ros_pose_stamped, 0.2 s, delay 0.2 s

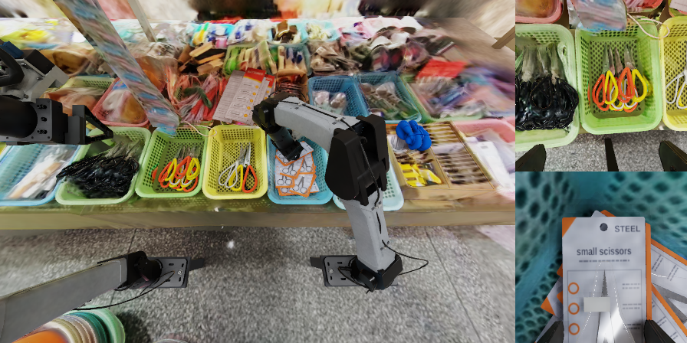R 400 -145 70, 10 -46 -88, -86 -48 16, 63. L 277 352 329, 47 -2 -88, -2 -100 2, 92. Camera 54 -11 575, 46 0 -89, -1 -100 -1
right_pose: {position: {x: 0.3998, y: -0.1447, z: 0.0703}, orientation: {x: 0.847, y: -0.474, z: 0.159, w: 0.181}}
right_gripper: {position: 0.0635}
left_pose: {position: {x: 0.2769, y: 0.3525, z: 0.3286}, orientation: {x: 0.971, y: -0.007, z: 0.241, w: 0.010}}
left_gripper: {position: 0.0922}

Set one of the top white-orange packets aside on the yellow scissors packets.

right_pose: {position: {x: 0.3929, y: -0.1444, z: 0.1079}, orientation: {x: 0.841, y: -0.487, z: 0.179, w: 0.150}}
right_gripper: {position: 0.0562}
left_pose: {position: {x: 0.2769, y: 0.3525, z: 0.3287}, orientation: {x: 0.971, y: -0.007, z: 0.241, w: 0.010}}
